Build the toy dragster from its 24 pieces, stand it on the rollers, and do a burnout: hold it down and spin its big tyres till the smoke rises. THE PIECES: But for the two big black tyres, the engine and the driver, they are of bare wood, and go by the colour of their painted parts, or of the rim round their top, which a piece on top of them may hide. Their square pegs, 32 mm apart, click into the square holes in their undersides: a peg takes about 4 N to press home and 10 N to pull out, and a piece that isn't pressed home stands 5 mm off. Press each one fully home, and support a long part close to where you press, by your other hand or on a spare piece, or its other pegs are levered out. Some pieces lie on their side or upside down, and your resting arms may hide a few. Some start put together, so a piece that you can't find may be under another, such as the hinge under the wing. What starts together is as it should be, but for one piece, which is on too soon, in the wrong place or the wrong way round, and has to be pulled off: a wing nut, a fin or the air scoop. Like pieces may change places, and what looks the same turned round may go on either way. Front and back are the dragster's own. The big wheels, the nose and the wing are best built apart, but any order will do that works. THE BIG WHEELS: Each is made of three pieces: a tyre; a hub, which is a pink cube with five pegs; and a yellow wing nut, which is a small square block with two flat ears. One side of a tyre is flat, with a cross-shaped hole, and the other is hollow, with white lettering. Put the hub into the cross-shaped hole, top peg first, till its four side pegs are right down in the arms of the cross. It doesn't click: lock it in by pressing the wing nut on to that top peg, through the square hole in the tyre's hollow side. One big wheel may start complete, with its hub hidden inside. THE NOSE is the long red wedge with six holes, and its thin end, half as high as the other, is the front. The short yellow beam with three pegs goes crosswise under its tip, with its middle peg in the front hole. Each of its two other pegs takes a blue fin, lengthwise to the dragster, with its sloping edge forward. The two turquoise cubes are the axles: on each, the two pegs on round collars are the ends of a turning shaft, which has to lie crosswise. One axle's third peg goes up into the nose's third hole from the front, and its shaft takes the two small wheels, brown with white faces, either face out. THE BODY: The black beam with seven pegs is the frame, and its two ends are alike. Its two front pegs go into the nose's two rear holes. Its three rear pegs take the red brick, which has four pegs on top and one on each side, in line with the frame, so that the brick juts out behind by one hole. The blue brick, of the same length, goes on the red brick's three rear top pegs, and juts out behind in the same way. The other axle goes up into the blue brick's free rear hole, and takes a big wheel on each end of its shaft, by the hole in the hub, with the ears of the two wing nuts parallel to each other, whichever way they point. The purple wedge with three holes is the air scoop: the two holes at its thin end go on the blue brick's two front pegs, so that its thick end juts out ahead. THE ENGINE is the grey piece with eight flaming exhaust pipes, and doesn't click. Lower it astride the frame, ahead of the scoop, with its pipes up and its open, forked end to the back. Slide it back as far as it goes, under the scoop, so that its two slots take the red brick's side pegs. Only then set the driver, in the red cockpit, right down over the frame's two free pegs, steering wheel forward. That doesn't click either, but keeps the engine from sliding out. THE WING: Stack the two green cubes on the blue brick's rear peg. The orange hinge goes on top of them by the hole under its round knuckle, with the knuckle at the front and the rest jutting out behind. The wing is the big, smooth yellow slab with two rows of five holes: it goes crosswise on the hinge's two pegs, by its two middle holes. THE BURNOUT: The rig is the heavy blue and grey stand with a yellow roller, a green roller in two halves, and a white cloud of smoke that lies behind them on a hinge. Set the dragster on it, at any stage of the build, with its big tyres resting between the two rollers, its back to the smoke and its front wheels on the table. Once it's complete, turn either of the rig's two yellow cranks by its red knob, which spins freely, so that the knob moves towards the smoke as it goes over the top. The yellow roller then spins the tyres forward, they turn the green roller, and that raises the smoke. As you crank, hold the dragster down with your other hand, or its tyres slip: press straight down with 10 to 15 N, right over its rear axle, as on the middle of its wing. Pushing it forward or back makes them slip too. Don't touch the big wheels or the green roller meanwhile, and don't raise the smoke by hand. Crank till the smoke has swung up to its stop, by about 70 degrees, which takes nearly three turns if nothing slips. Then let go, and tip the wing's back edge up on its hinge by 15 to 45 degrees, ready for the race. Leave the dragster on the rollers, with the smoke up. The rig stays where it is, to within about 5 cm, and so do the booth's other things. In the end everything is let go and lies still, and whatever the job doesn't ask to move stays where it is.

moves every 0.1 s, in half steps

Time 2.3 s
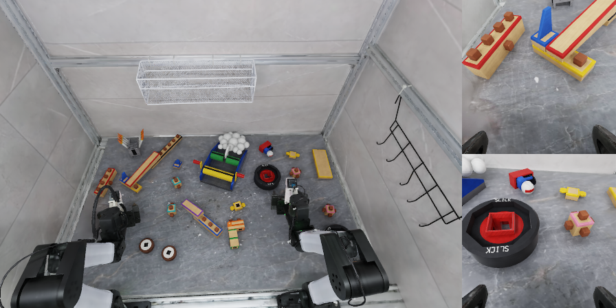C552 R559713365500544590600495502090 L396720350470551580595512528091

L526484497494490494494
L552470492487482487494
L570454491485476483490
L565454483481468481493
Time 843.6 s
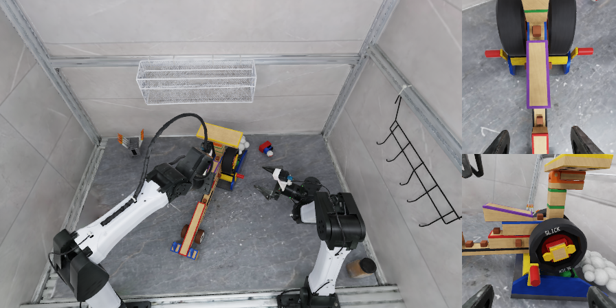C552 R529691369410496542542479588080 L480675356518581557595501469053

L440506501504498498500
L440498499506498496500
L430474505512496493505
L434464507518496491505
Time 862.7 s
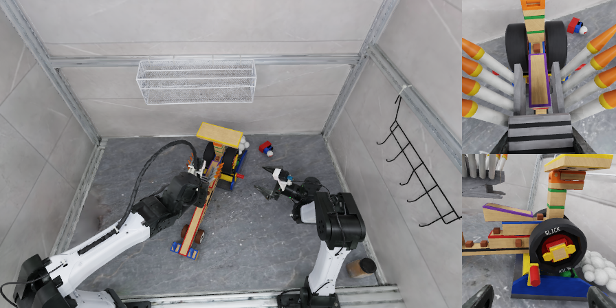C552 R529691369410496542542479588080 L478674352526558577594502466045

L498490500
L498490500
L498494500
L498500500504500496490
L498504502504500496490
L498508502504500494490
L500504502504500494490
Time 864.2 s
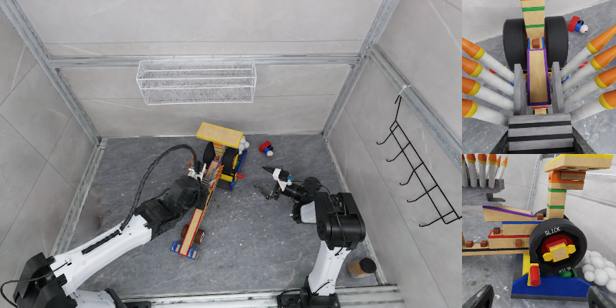C552 R529691369410496542542479588080 L479677352527557577594502466045

L500492500
L500492500
L500492500
L500492500
L500492500
L500492500
L498494500
L498494498
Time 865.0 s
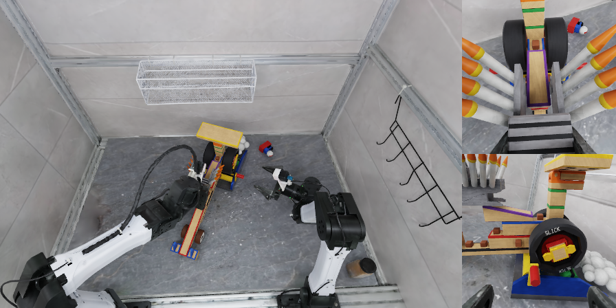C552 R529691369410496542542479588080 L479677352527557578594502466045

L498492498
L498490498
L498490498
L498496500
L498500500
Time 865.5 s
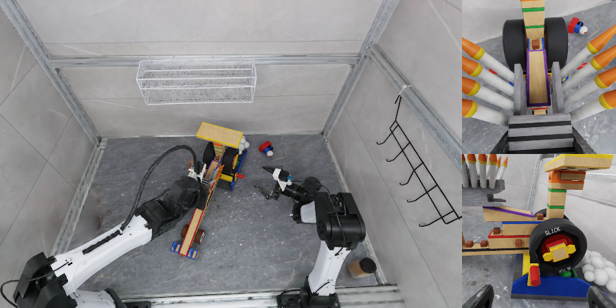C552 R529691369410496542542479588080 L479678352527557578594501466045

L498504502
L498504502
L500506504
L502508504
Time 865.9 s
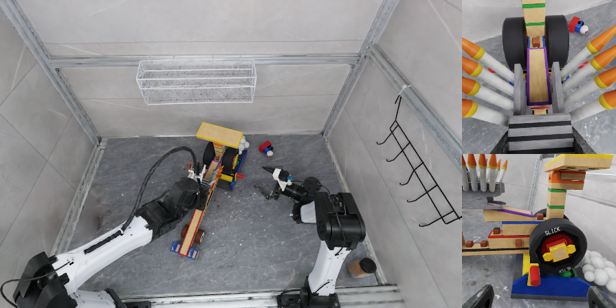C552 R529691369410496542542479588080 L479679352527556578594501466045

L502518504
L504528506
L506540508
L508546510498504500490
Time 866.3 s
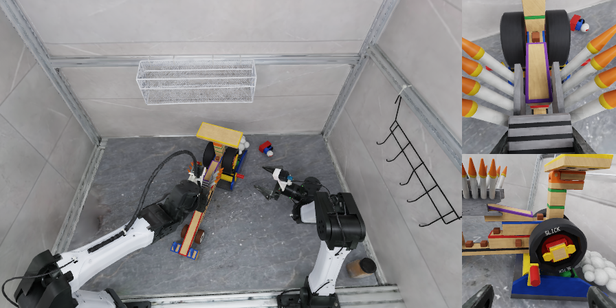C552 R529691369410496542542479588080 L479683353527556578594501466045

L507548512
L507548512
L505546512
L505546512502500500490
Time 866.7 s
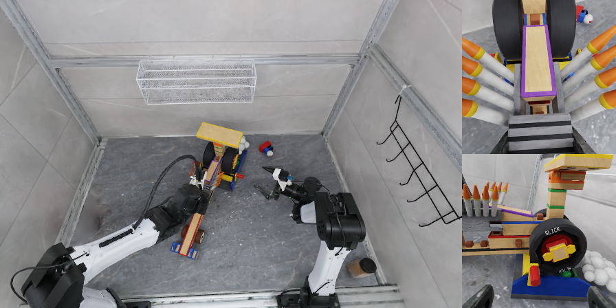C552 R529691369410496542542479588080 L479691354528557578594500466045

L506530510
L504524510
L504520510
L502516508
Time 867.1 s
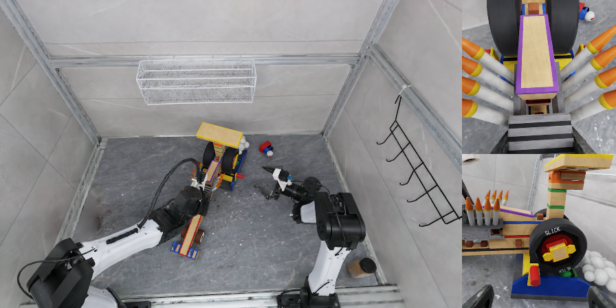C552 R529691369410496542542479588080 L480695355528556578594500466045

L500522508
L500522508
L500522508
L500524508
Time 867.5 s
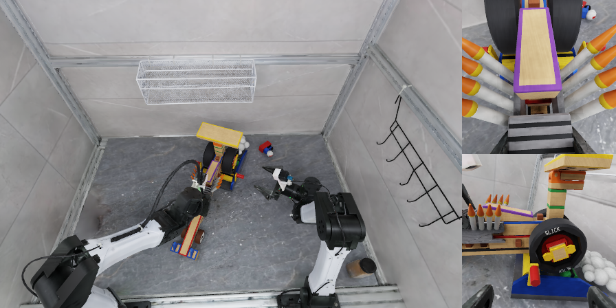C552 R529691369410496542542479588080 L480697355528556578594500467045

L502524506
L502520506
L500518504
L500516504
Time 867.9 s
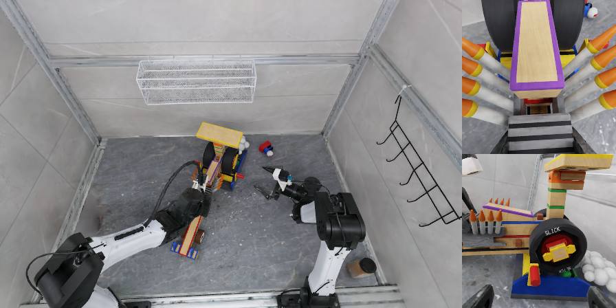C552 R529691369410496542542479588080 L480699356528555578594500467045

L500514504
L500514504
L498512502
L498512502
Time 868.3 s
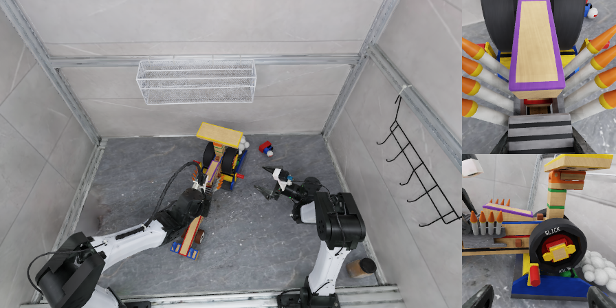C552 R529691369410496542542479588080 L480699356528555579594499467045

L498512502
L498510502
L498512502
L498512502
L498512502
L498512502
L498512502
L498510500
L500508500
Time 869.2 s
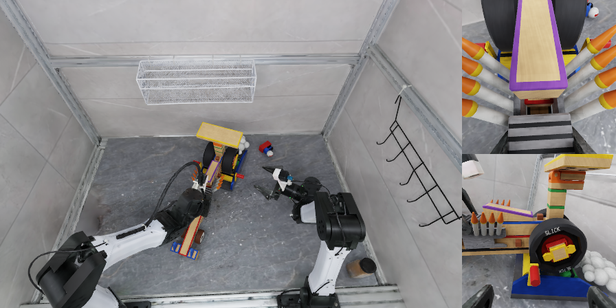C552 R529691369410496542542479588080 L480700356528555579594500467045

L500508500
L500508500
L500508500
L500508500
L498506500
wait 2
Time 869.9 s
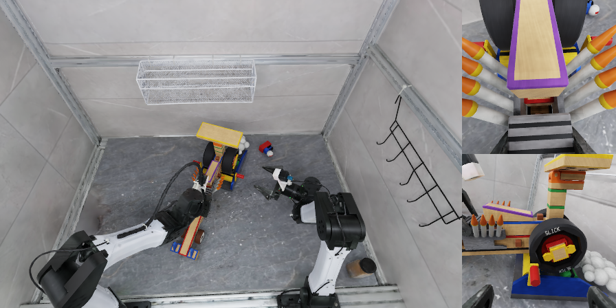C552 R529691369410496542542479588080 L480701356528556578594501466045

hold
L502496506500498498490
L505490512
L507490516
L511486519
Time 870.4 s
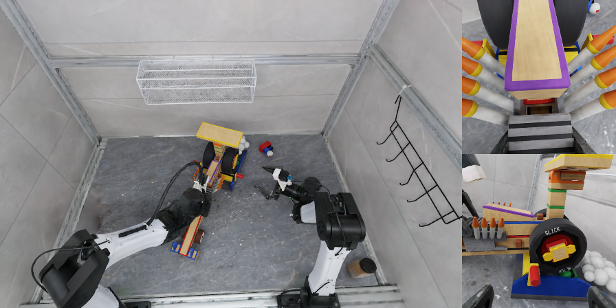C552 R529691369410496542542479588080 L480701357527556578594501466045

L509484518
L509486518502500498490
L507486516
L507486516502502500490
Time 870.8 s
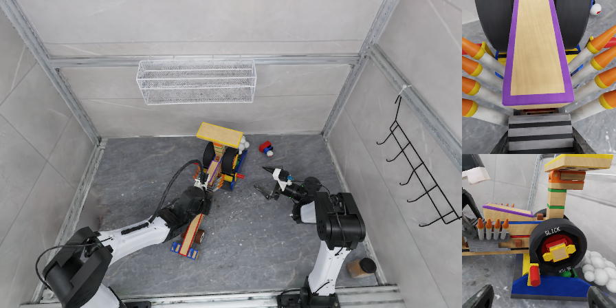C552 R529691369410496542542479588080 L481702359527556578594501466045

L507484518502502502490
L507484518
L505490514500498500490
L502496506
